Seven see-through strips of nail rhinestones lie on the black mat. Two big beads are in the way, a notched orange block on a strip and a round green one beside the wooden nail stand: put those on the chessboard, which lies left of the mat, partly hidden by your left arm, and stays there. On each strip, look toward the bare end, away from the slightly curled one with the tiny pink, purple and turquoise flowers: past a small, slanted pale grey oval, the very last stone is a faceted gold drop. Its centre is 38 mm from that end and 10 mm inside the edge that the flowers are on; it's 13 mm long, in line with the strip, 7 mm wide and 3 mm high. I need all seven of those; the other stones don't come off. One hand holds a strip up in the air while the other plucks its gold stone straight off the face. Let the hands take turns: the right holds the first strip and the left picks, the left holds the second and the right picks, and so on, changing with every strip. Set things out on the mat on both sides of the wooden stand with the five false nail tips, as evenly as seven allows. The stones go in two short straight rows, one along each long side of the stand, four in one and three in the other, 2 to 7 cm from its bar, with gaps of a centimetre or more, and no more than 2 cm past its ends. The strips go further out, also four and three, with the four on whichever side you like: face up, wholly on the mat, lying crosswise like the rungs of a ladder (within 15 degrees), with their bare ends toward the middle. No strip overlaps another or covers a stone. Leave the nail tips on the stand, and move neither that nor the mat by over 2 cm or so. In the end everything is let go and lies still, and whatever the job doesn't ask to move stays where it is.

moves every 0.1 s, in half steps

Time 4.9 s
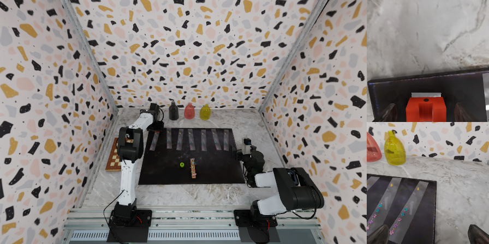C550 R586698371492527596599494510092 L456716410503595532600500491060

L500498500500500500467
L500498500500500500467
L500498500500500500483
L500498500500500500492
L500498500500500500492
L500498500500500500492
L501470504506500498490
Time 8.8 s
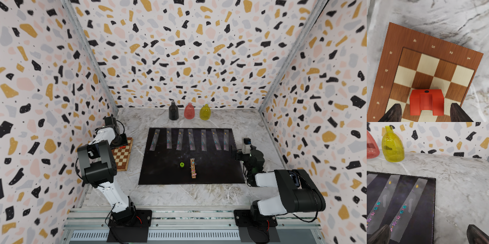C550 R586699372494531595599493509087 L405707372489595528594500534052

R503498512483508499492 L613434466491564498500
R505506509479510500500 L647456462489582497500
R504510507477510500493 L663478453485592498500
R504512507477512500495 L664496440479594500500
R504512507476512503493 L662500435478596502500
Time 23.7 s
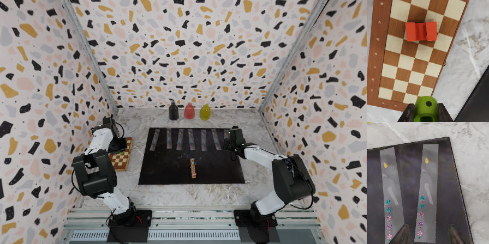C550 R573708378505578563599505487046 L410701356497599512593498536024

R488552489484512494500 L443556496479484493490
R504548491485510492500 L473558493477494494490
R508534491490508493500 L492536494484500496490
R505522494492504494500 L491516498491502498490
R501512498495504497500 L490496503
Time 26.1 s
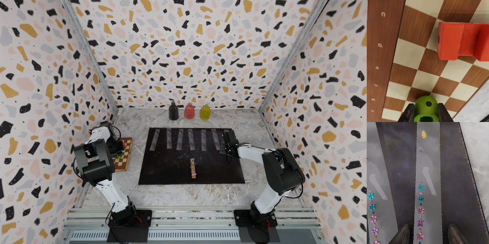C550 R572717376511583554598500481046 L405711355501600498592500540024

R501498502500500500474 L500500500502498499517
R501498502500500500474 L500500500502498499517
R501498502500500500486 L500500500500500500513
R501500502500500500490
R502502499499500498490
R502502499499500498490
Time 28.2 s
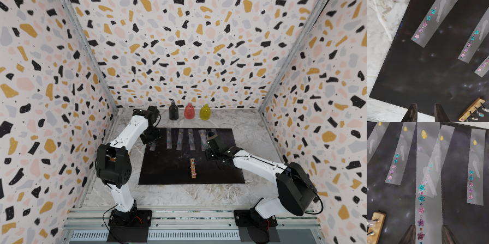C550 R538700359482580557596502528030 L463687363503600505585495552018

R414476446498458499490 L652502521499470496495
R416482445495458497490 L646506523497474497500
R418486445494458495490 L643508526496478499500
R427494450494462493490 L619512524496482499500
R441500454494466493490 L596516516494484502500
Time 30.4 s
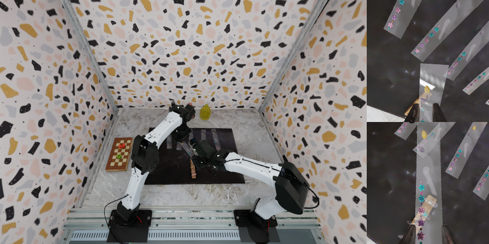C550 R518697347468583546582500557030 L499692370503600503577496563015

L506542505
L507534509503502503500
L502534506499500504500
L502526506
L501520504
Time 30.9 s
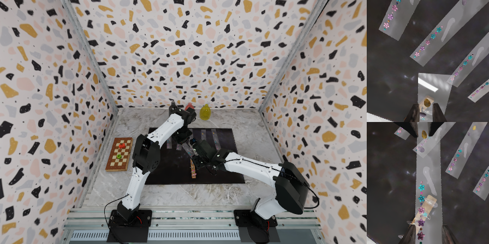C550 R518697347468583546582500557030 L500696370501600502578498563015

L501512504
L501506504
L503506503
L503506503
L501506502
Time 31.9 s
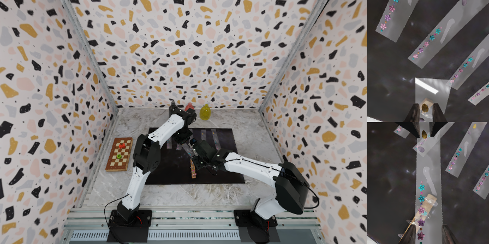C550 R519697346469583546582499557030 L500697371501600503578497563015

R499496504
R499496504
R499496504
R499496504
R499498502
R499498504
R499498502
R499498502
R499498502
R499498502
R499498502
R499498502
R499498502
R497498503 L500498500500500500491
R497498503 L500498500500500500491
R499498502
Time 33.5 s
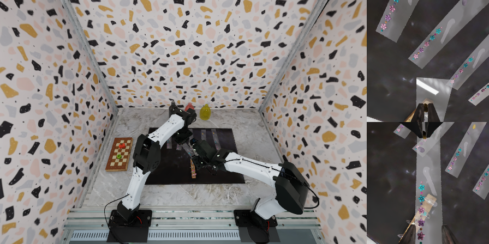C550 R519697347469583546582499557030 L500698371501600503578498563005

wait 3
L500494500501500498506
L500492500
L500484500503500495500
L502476499505500494500
L502466499509500493500
L502456499510500491500
R521500492501486502490 L502450499510500491500
R546502485498472501490 L502448499512500490500
R592508465498446499490 L505456482507508490500
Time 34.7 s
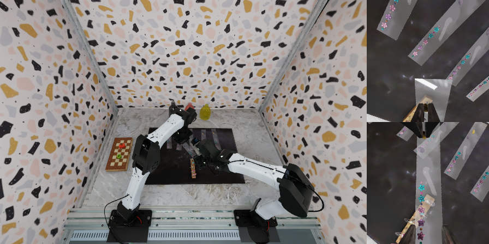C550 R522696347463581546578500562030 L501695370502600504578495562005

R629514448496426495490 L501464468507514494500
R652526434495410491490 L496480443506524498500
R661534425494404485490 L476496430504532507500
R670554418495406476490 L457512423504534515500
R680570411496412470490 L438524420505536524500
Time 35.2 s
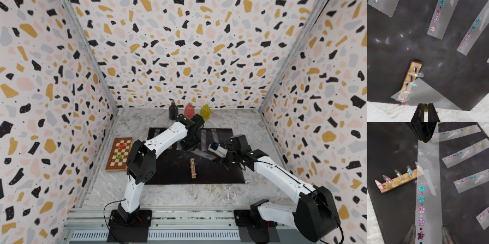C550 R543692344442575532542493591030 L515692356520598504587480545005

R687586405498424465490 L416540418506532534500
R690596402499436461490 L391554417504530544500
R641600395488440472490 L408556420508530535500
R572592394477434492490 L480536429516540506500
R520582403464448506490 L514538432517544493500
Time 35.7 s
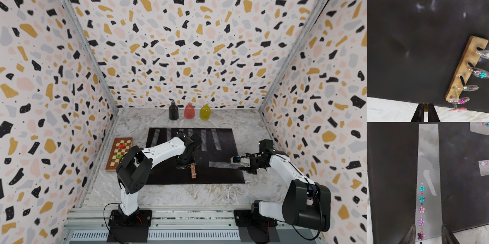C550 R579707339451585522507479597030 L503706334502600499597498523005

R495566410456466515490 L527546442514542490500
R479542421459480516490 L518554470507528496500
R478532423460486514490 L509556489501516502500
R478522425462490513490 L506542507501508502500
R479520427460494514490 L500536506499504504500
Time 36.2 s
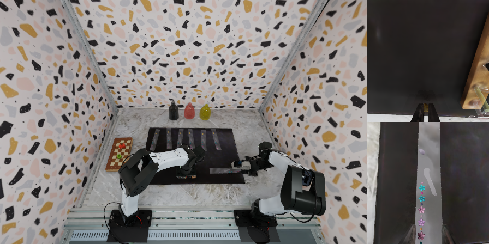C550 R580713337448584513498484599030 L505717327499600497600501509006

R479518427462496513490 L497516505
R480516429462496511490 L500502506503504497500
R481512428463496510490 L500498506505504496500
R482512430463496510490 L500498506505504496500
R482512430463498510490 L499498504505504496500
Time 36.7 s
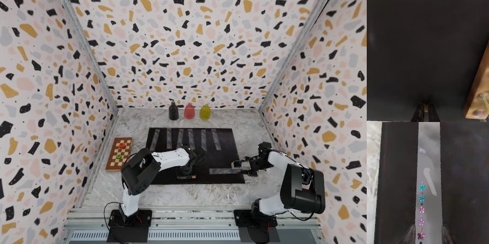C550 R580714336447584511497485599030 L505718327498600497600502509006

R482512430463496510490 L499498504503504497500
R483510434467498509490 L499496502
R486502444473498508490 L499498502
R488496458479500506490 L499498502
R492494471485500504490 L499498502
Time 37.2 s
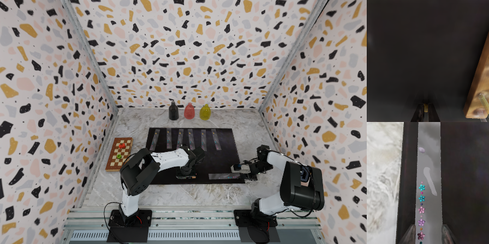C550 R578716330445583501496496600030 L505718327499600498600501507006

R493494481488502503490
R495496491493502504490
R497496497
hold
R499496504
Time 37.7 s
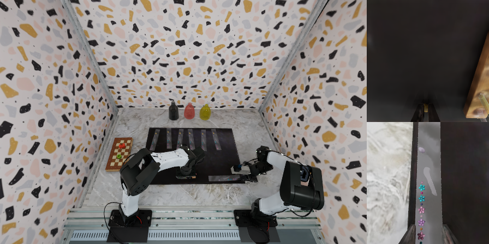C550 R578716327444582496496502600030 L505718327499600498600501507006

R500498506
R500498506
R500498506
R500498506
R500498506
R500498506
R500498506
R502498506
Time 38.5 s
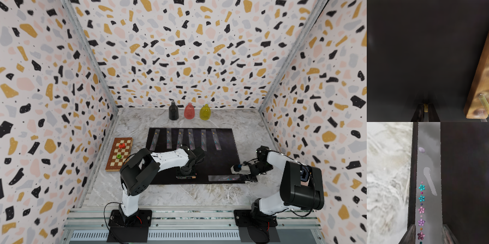C550 R577716327443582497496501600030 L505718327499600499600501507005

R502500506
hold
hold
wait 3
R500500500501500498514 L502498499499500498514
R500500500499500498513 L502498499500500500510
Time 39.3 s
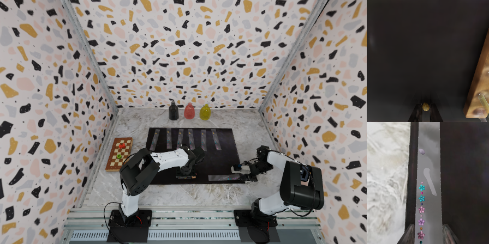C550 R578716327443582497496500600033 L505718328499600499600501507010

R499500498499500498510 L502498499500500500506
hold
hold
hold
R503484503511500495500 L506474505506500492500
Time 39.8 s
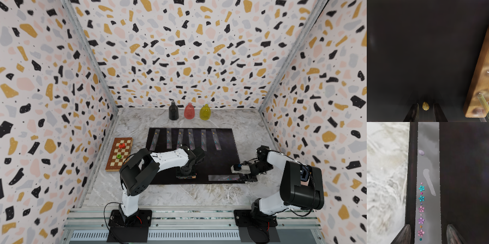C550 R578715328443582498497500600042 L505718328499600499600501507016

R505468509521500492500 L513448509510500485500
R506440521537502485500 L506416521521500477500
R506422527549504482500 L496400530528502473500
R489428543533528472495 L459430551531504485505
R475440557513554467495 L426466575535506498505
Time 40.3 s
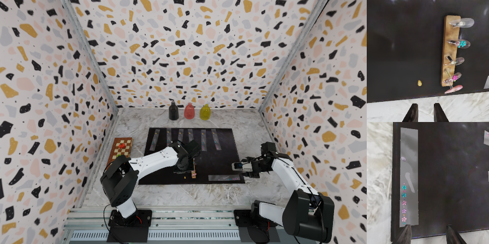C550 R576702333452585522500475597039 L503701333514598514599485506019

R467460572489580468491 L397500598538510510509
R473468587479602469494 L386510610544514514507
R480472595471616471491 L386504618549516513509
R481476593469622473494 L391492627553518512506
R483476586467622478492 L394488632557520511509
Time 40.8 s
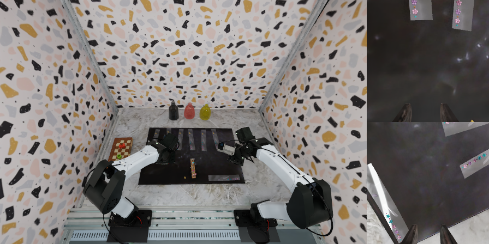C550 R565695347480595523544488589026 L478704350507594534600491502033

R483478571466618483495 L396488636557520511507
R482478561466612489493 L400486631557520511509
R481480549465606493495 L407480631557520511506
R480484539466596497494 L424488618550520507506
R478486533468588499500 L439502605541520505500
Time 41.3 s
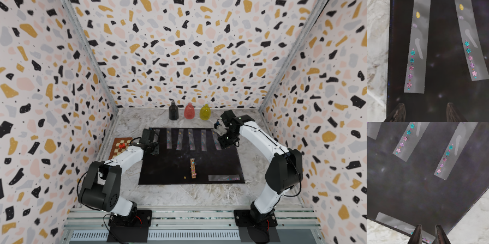C550 R558689362492599510588502547016 L455704370503582557600498497045

R485492519473570499500 L470524571524518504500
R488496510479554500500 L494540543509516504500
R493500496485534500500 L510526526506514500500
R496502495491518498500 L512512521508510498500
R498504499496508499500 L512500519510508497500
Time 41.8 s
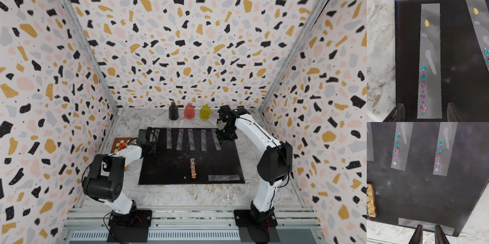C550 R557687364493600502598506520015 L451709375504580559600501492045

R497506503 L509500516508506498500
R496506507 L508502514506506498500
R496506509 L508502514506504498500
R498506509 L506504513506504498500
R498504507 L504504507
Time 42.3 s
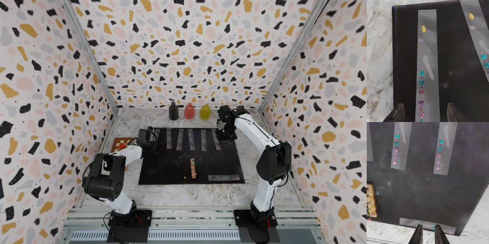C550 R556688364493600501598507519015 L452709376506579561600500490045

R499502504 L503502503
R499500504
R499500504
hold
hold
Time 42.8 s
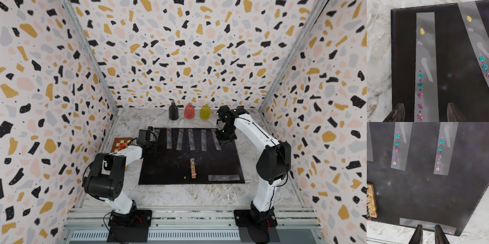C550 R556688364493600501598507519015 L452709377507578562599500489045

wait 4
L498518492494500500500
L499532488488498501500
L498540486486500502500
L498536486486500502500
L497526488490498501500
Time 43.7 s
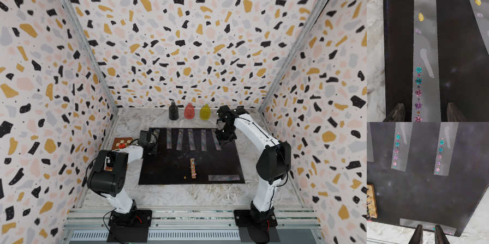C550 R556688364493600501598507519015 L452715375506581558599500489045

L499520490492498500500
L500512492494498500500
L498508492
L498504494
L498504494
L498504494
L498504494
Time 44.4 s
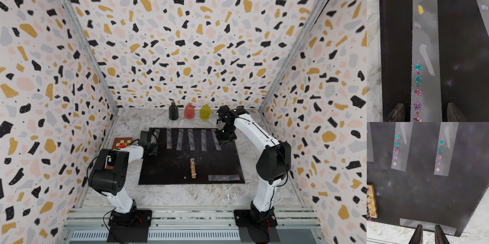C550 R556688364493600501598507519015 L452716375506582556599500489045

L498504494
L499502496
hold
hold
hold
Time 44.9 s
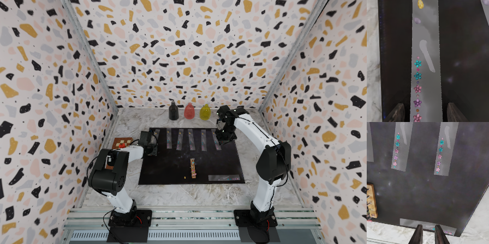C550 R556688364493600501598507519015 L452717374506583555599500490045

hold
hold
L501498502502500499475
L501498502501502502475
L501498502501502502486
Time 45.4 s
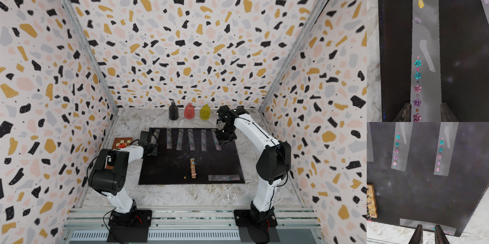C550 R556688364493600501598507519015 L452717374506583555599500490031

L501498502501502502490
L501498502500500500490
L501498502500500500490
R488500503500512500500 L502472506508500500490
R477502507500524500500 L501444512516500498490
R465502510500536500500 L526408505526506497490
R461504515500544500500 L552378500532512495490
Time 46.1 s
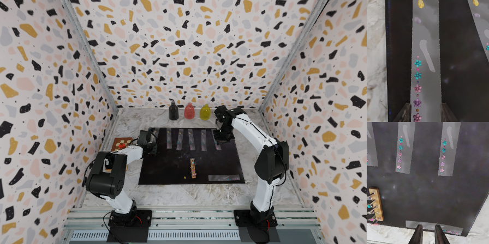C550 R552688365493600502599506511015 L454710375507580560599499489031

R461504517500548500500 L593402475522520496490
R463504517500550500500 L619444449508524498490
R465504516500552500500 L630482431494526502490
R465504516500552500500 L630494423489524505490
R465504516499554498500 L627488426491522505490
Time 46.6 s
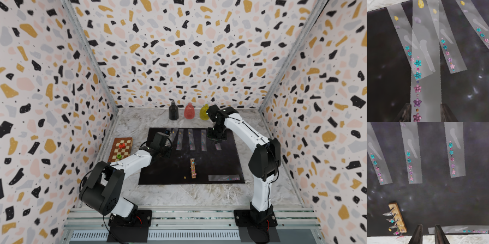C550 R544689368494600504599507486015 L480702363522578558594499466031

R465504516499554498500 L627476434495522504490
R467506514498554499500 L627472441495520504490
R469506509498554499500 L627478441493520504490
R473506508497550497500 L616490442491518507490
R477506507497546497500 L605494445492518509490
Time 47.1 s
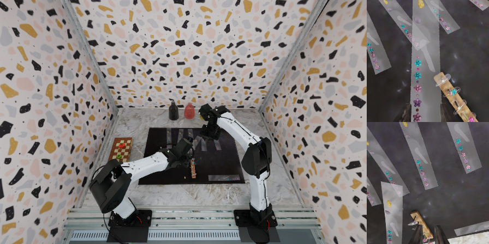C550 R535689371494600506591508460015 L509699350532582548584499447031

R488504503497534497500 L576494460496510507490
R500504500497524497500 L554492472497506505490
R508504498496516495500 L523494487
R508502500497510497500 L506494498
R508502500497508497500 L499494504
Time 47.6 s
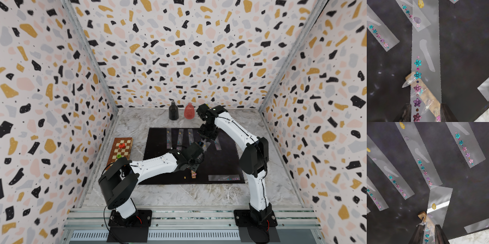C550 R534689371495600506587508450015 L518699344533584544581499441031

R508504500497506497500 L500492506
R506504500497504497500 L502492506
R506504500 L502490508
R504502501 L504492505
R504500501 L503494503
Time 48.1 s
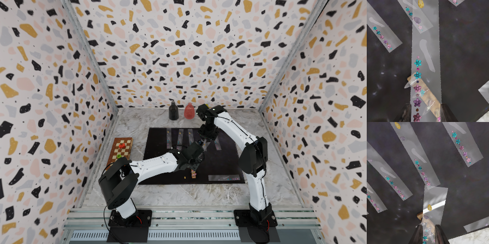C550 R534690371496600505586506449015 L518698345532583545582500443031

hold
hold
hold
R498512501499500498500
R498526501498500494500
R496540501496502493500
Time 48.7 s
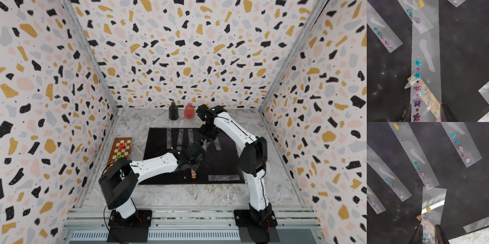C550 R535691371498600505586504448015 L518698345531583546582500443031

R497550503493502491500
R496546501493500491500
R495538497494500493500
R495526497
R495518497
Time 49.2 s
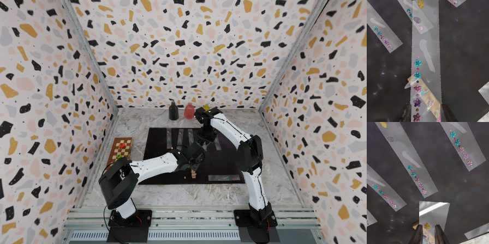C550 R535698371502600501585499447015 L518698345531583546582500443031

R495514497
R494512495
R495510497
R496510495
R496510495
R496510495
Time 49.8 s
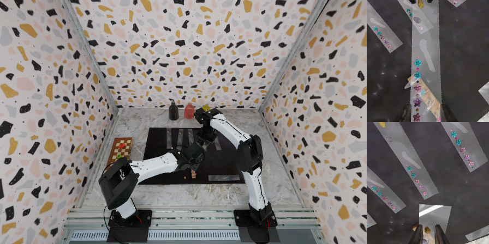C550 R535699371502600501585498447015 L518698345531583546582500443031

R495504497
hold
hold
hold
hold
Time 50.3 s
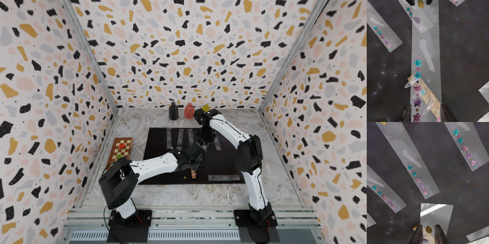C550 R534699371502600501585499448015 L518698345531584545582500443031

R502500499498500499490
R502500499498500499490
hold
hold
hold
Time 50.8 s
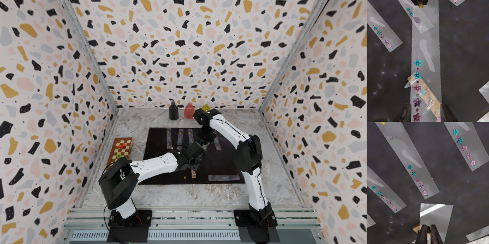C550 R534699371502600500585498448005 L518698345531584545582500443031

hold
R500496500500500500506
R500492500502500501500
R500484500505500503500
R500476500506500505500
R500466500508500506500
R500456500510500507500
R500452500512500507500 L479500493500512500490
R500446500513500509500 L456502486500524500490
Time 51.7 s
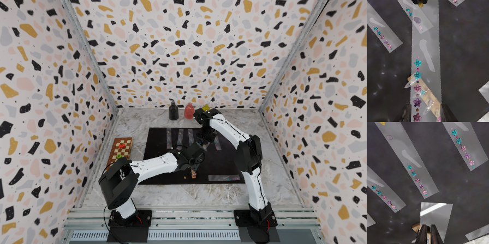C550 R534698371503600500585498448005 L518698345532583545581500442031

R498452484511492509500 L410504470500548500490
R495462468510484507500 L370510452499566502490
R498476451510474505500 L342520437498580507490
R514488446508468500500 L333528432499584511490
R537504448510466491500 L326540431503582518490
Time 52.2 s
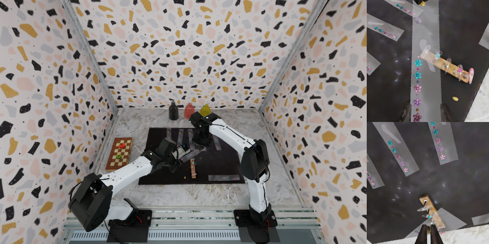C550 R524694360489599501591510461005 L499696341552578534555499416031

R558518448510466483500 L319552427505578524490
R583534447511468472500 L315568422508570529490
R606544449512472461500 L310584417509560533490
R632556445511476451500 L326606408497546532490
R594548444511472468500 L382594409491550519490
